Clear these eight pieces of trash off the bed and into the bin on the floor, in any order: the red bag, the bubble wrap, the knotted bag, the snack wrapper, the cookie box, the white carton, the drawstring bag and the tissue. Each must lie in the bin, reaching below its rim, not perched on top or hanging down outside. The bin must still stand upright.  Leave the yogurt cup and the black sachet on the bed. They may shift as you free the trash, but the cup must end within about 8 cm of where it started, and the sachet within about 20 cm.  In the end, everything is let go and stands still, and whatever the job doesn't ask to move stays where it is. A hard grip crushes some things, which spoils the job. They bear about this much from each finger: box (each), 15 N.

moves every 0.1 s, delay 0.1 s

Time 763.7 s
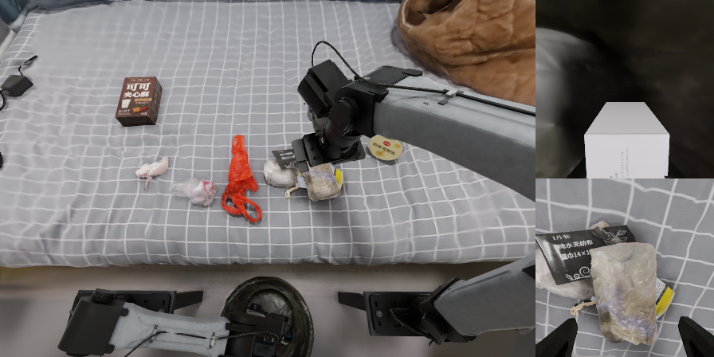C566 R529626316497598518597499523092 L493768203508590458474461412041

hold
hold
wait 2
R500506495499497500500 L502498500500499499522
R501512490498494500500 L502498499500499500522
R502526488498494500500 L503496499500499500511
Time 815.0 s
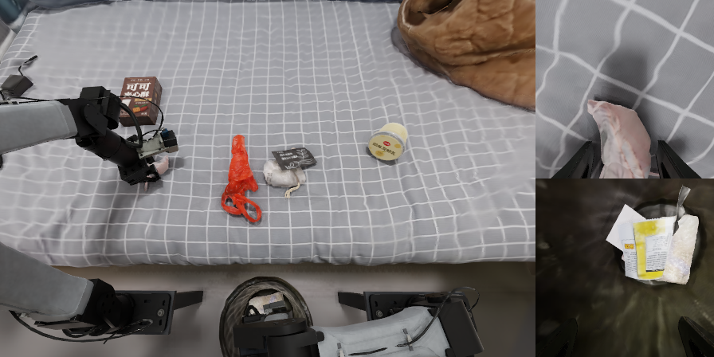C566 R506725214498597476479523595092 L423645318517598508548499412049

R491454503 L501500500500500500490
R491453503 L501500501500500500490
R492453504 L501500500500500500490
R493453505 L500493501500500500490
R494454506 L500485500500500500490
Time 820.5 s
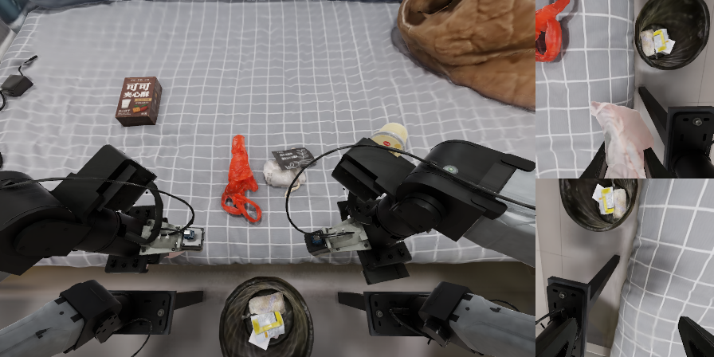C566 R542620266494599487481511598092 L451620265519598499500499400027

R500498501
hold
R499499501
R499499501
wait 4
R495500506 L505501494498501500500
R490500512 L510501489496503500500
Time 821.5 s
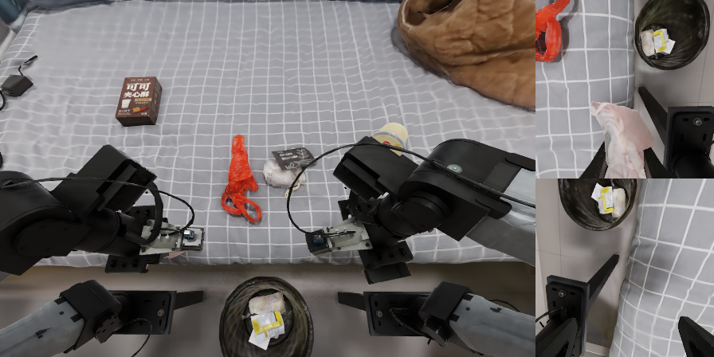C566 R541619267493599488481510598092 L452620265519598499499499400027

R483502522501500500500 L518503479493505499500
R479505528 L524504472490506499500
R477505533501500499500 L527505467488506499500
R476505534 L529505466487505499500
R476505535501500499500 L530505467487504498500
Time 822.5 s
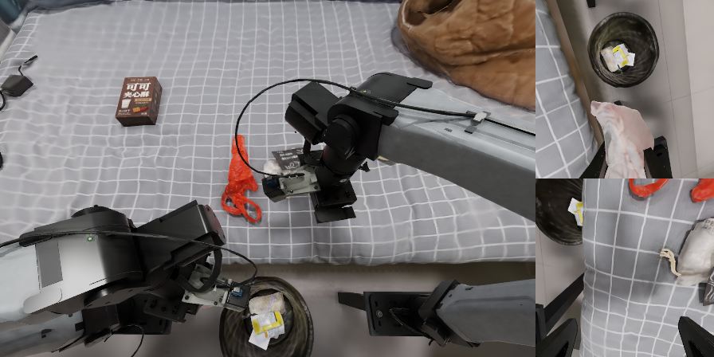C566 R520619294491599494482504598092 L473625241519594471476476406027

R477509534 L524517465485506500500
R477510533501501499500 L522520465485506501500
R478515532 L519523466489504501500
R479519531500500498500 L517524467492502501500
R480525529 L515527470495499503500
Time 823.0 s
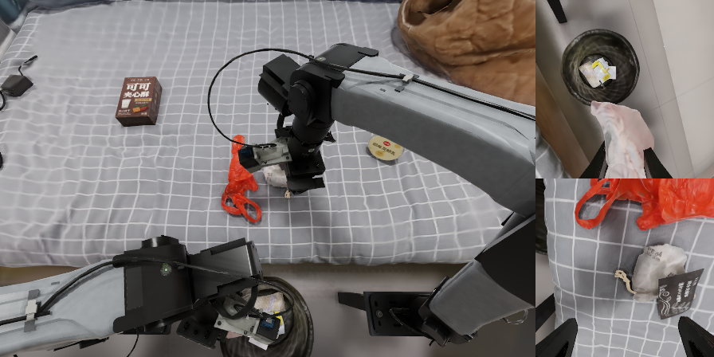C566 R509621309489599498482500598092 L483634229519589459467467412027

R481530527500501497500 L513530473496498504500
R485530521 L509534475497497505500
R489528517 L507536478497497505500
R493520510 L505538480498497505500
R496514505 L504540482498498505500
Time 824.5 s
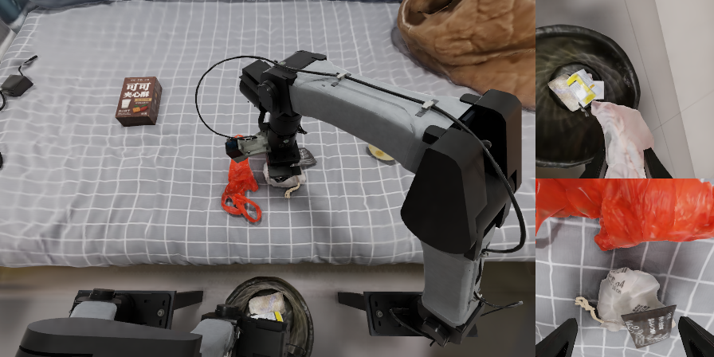C566 R504631316492600497483501599092 L492680208516588455469461413027

L513541488
L511542489
L509543491
L508544492
L507545494
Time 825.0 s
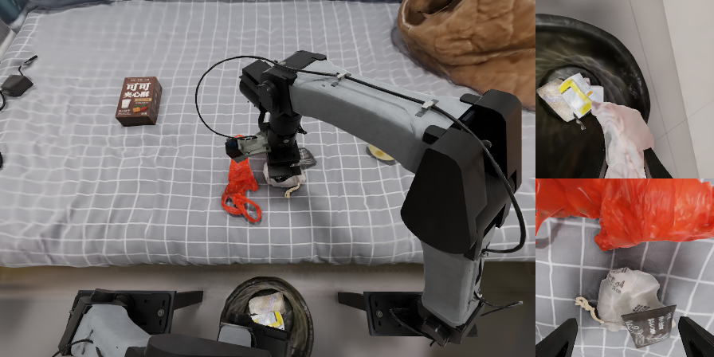C566 R504631316492600497483501599092 L495698203516588455470461413027

L506545495
L504545496
L504546497
L503546498
L502546499
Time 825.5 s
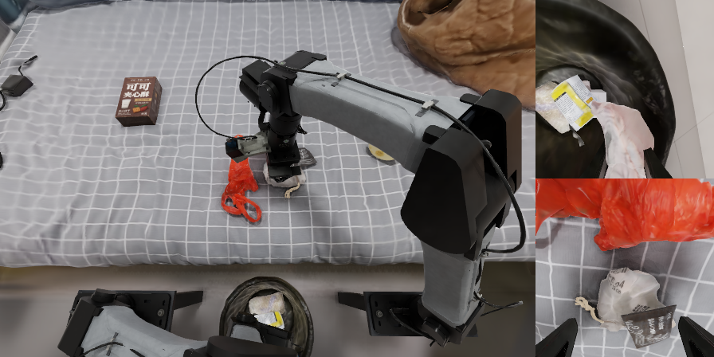C566 R504631316492600497483501599092 L496715202516588455470461413027

L501546499
L501546499
L500547500
L500546500
L499546500
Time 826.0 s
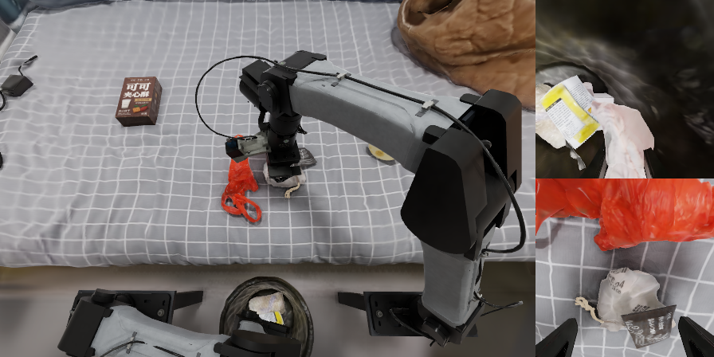C566 R504631316492600497483501599092 L497731202516588456470461413027

L500546500
L500547500
L499545500
L497533501
L495528501
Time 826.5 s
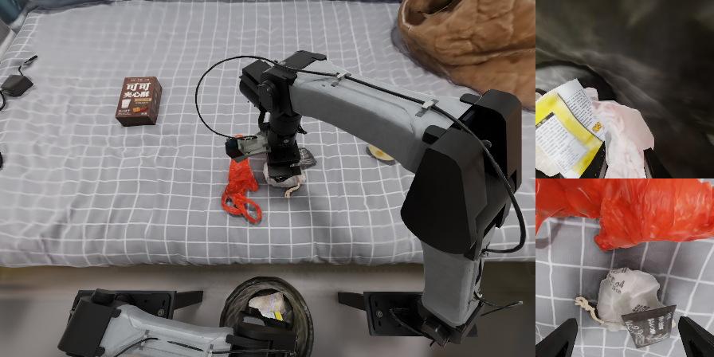C566 R504631316492600497483501599092 L497748202517588455470461413027

L497526501
L497527501
L494522501
L493519501
L495518501
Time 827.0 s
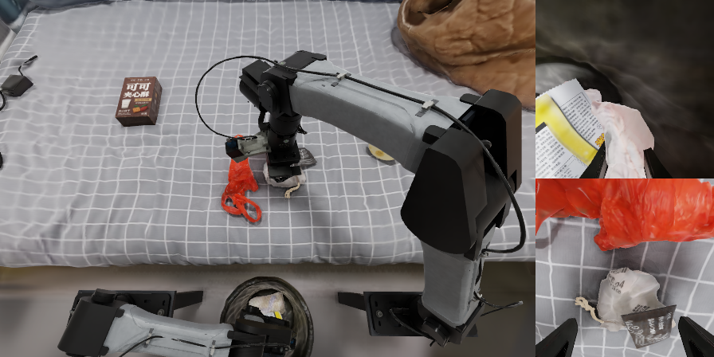C566 R504631316492600497483501599092 L497754202517588455470462413027

L496517501
L495515501
L494514501
L495515501
L495516501
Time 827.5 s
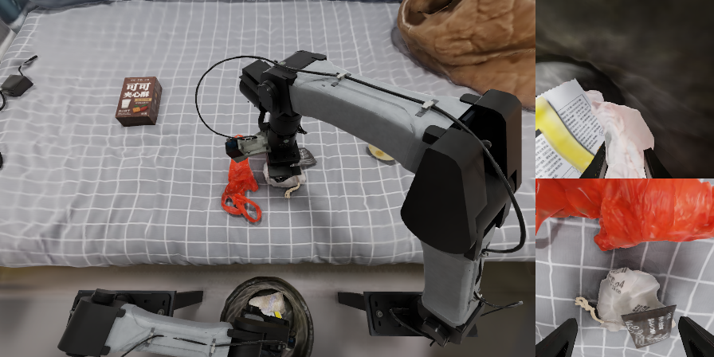C566 R504631316492600497483501599092 L498758201517588455470462413027

L494515501
L493512501
L494510501
L495508501
L495508501
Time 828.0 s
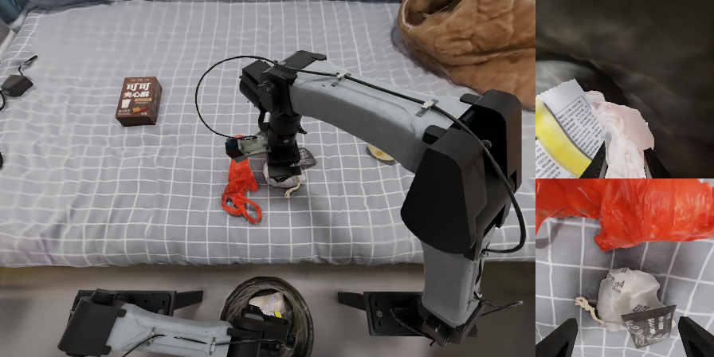C566 R504631316492600497483501599092 L498759201517588455470462413027

L494508501
L494508501
L494507502
L494505502
L494505502
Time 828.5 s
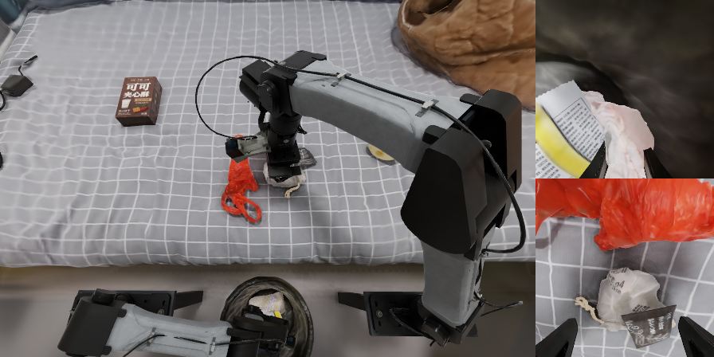C566 R504631316492600497483501599092 L498760201518588455470462413027

L495504502
L494504502
R500507500 L494503501501500501522
R500515500501501501500 L494502501501500501522
R502524498500502500500 L495501503502499501512
R503529497500503500500 L497501508504498500500
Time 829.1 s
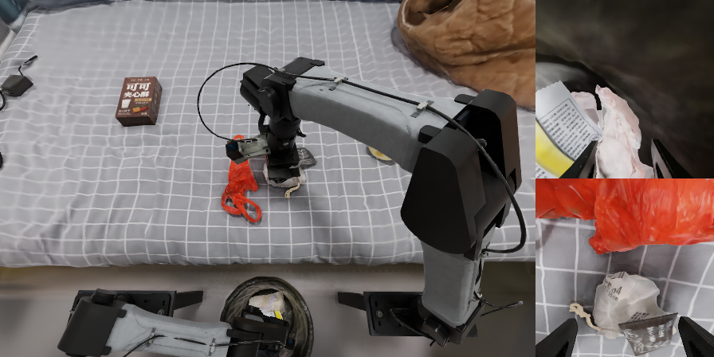C566 R504636317491600498483500599092 L497760200516587453469459414048

R502523498 L496493508504498500500
R503517498 L497485508504498501500
R502513498 L500472507504498501500
R501512499 L505460504
R501512499 L518451499500499496500
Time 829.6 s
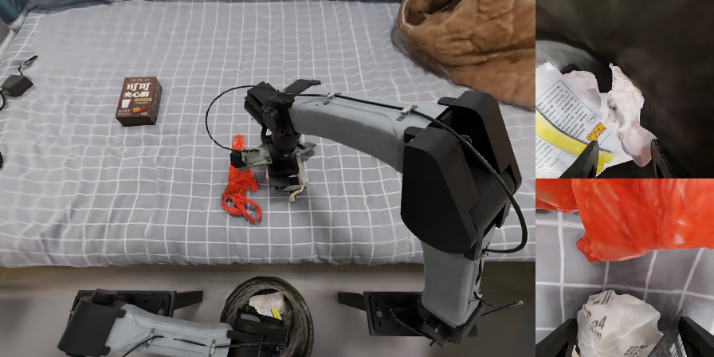C566 R504643317490599500485498599092 L489755203511590458472462412048

R502513499 L530450496499500493500
R503513497498501498500 L531456496498500493500
R503512497497501498500 L524469497499500494500
R504513496497501497500 L517474499499500495500
R504514496497501497500 L514475500499500496500
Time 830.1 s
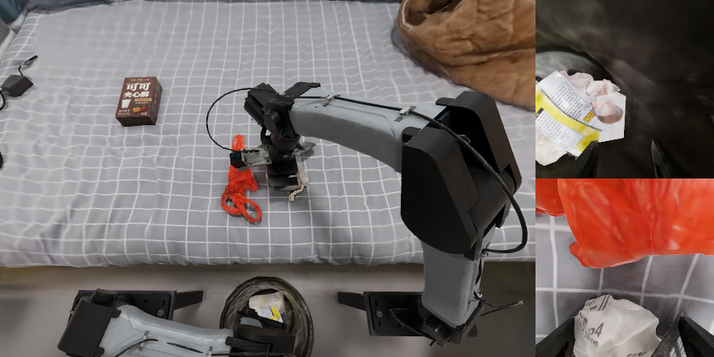C566 R504643317489599501485497599092 L493745202514590458471463412048

R504515496497501497500 L517473500499500496500
R504516496497501497500 L522473498498500494500
R504516496497501497500 L523474497498501494500
R504517496497501497500 L520476499498501495500
R504517496497501497500 L518477499499501495500
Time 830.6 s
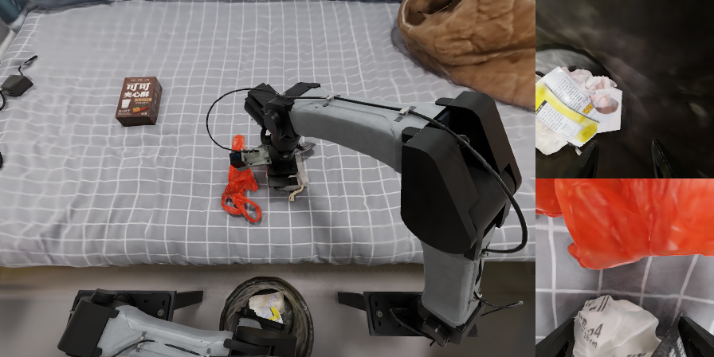C566 R503643317489599501485497599092 L492740203513590458471463412048

R504518495497501497500 L518476500499500495500
R505517495496501497500 L517479500498500495500
R505517495496500497500 L519482500498500495500
R505517495496500497500 L519484500498500495500
R504517495496500497500 L519484499498500495500
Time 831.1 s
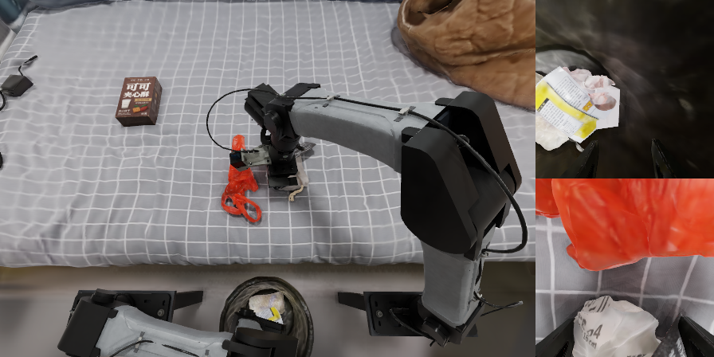C566 R503643317489599502486497599092 L492738203513590458471463412048

R504517495496501497500 L519484499498500495500
R504517495496501497500 L519484499498500495500
R505517495496500497500 L518487499498500495500
R504517495496500497500 L511492498499501497500
R505517495496500497500 L502497499
R505517495496501497500 L497500499
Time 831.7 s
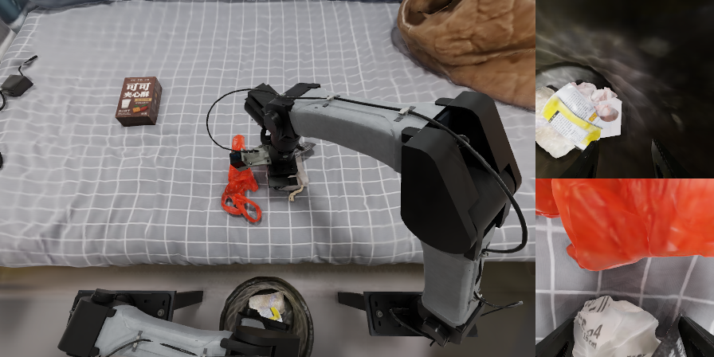C566 R503643317489599502486497599092 L498735203518589457470464412048

R505517495496500497500 L497500499
R504517495496500497500
R504517495496500497500
R504517495496501497500
R505511495496500497500 L499493500
R504506495496500497500 L500485500
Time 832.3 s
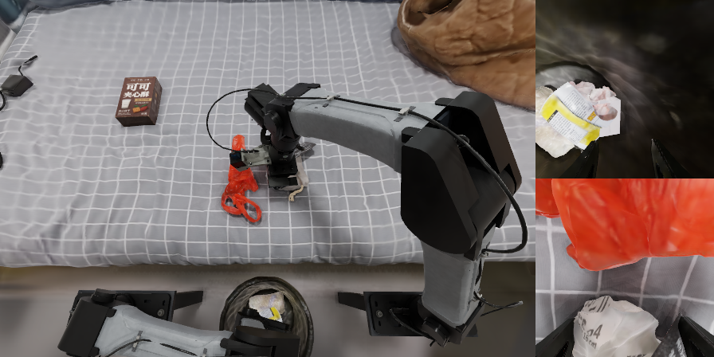C566 R503643317489599502486497599092 L496734203517589457470463412048

R504495496497500497500 L501473499
R503483497497500498500 L505464499
R501473500 L505459501
R496464505 L504459503
R493468508503501503500 L502468504
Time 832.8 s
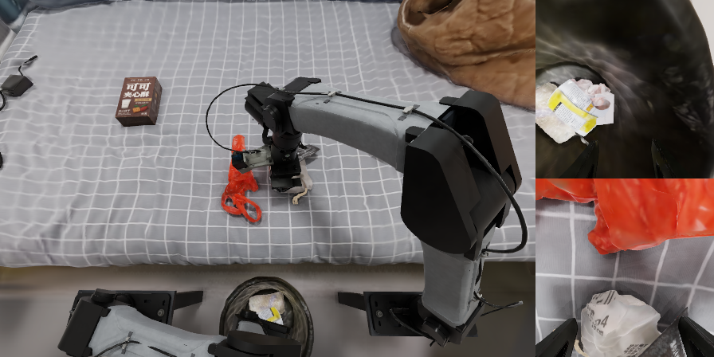C566 R506639314494600495486504599092 L497719203516589457469463412048

R493474509504501503500 L501479505
R495478507504500503500 L500487504
R495480506503500503500 L498491504
R496480506503500503500 L500491503
R495480507504500503500 L502491503
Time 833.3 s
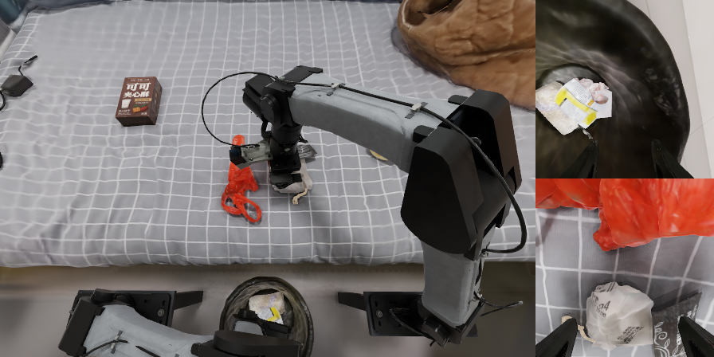C566 R505636315494600496486503599092 L496712204516589457469463412048

R495480506504500503500 L503491503
R495480506503501503500 L502491503
R495481506504501503500 L502494502
R495482507504500503500 L501497501
R496483506504500503500
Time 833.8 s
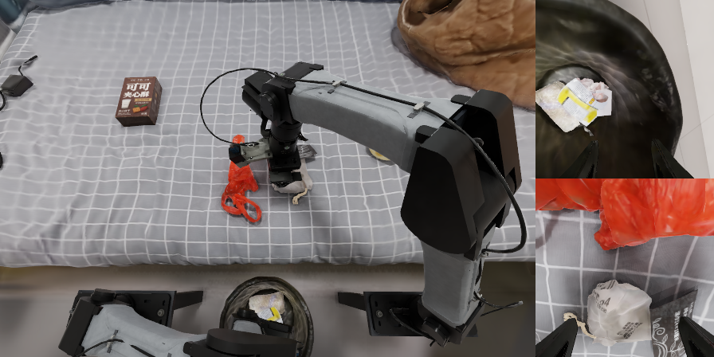C566 R505635315494600496486504599092 L496710205516589457469463412048

R495483506504500503500
R495483506504500503500
R496485505503500503500
R498488503502500502500
R499494501
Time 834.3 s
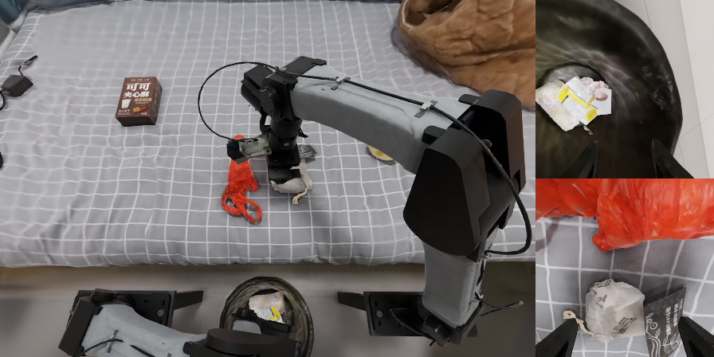C566 R504631316491600499486500599092 L496710205516589457470463412048

hold
hold
hold
R499506496 L500493503
R498512491 L500486506
R498523483499498499500 L502473509
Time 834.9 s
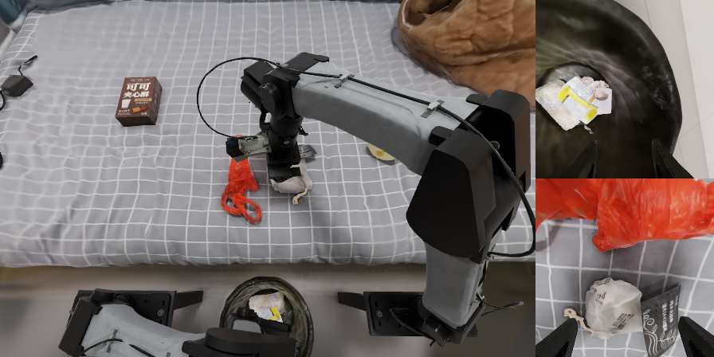C566 R504631317490600500486499599092 L496708206516589457470463412048

R498533476498498498500 L502466511
R499535478497498497500 L501461511499499498500
R499532482497498497500 L502460511499497497500
R500526489498499498500 L497461511500493498500
R502525490498499497500 L495462510500491499500
